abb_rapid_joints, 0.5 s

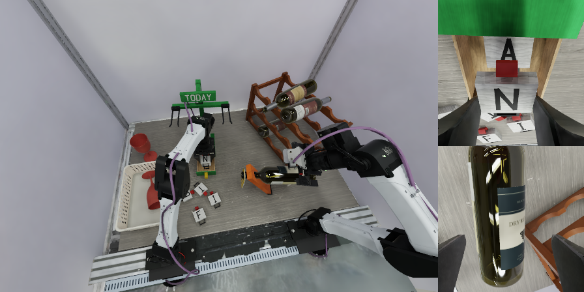R joints 20 61 80 -80 -19 -59, 186 -210 263, 32 47 -82, 95 -18 27, 87. L joints -26 131 118 -74 -2 -21, 379 114 77, 6 0 -100, -8 -100 0, 50. Camera -27 107 824, 53 -8 -84, -17 -99 -1
T_ROB_R: MoveAbsJ [19.9,60.8,80.0,-79.8,-19.0,-58.7], vmax, fine, tool0;
T_ROB_R: g_MoveTo 87.2;
T_ROB_L: MoveAbsJ [-26.2,130.7,118.0,-73.9,-1.8,-21.0], vmax, fine, tool0;
T_ROB_L: g_MoveTo 49.6;

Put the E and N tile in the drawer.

T_ROB_R: g_MoveTo 88.0;
T_ROB_L: MoveAbsJ [-25.9,130.6,117.9,-74.0,-1.2,-20.2], vmax, fine, tool0;
T_ROB_L: g_MoveTo 42.4;
